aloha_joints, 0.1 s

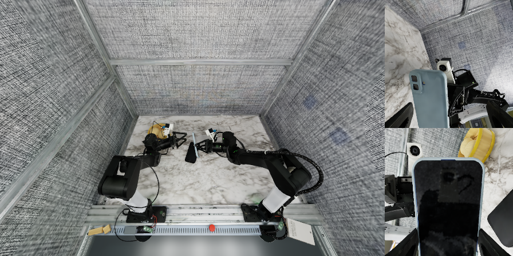R joints 29 102 48 38 -49 58, 321 27 160, 17 97 -19, 30 -24 -93, 74. L joints -7 97 36 65 62 -77, 352 107 213, 35 -94 4, -29 -6 96, 93. Camera -60 64 795, 64 0 -77, -1 -100 0
[-0.128, 1.685, 0.631, 1.130, 1.086, -1.349, 0.99, 0.515, 1.782, 0.835, 0.661, -0.861, 1.019, 0.78]

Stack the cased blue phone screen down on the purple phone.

[-0.108, 1.613, 0.576, 1.121, 0.935, -1.398, 1.00, 0.528, 1.876, 0.870, 1.047, -1.000, 1.378, 0.55]
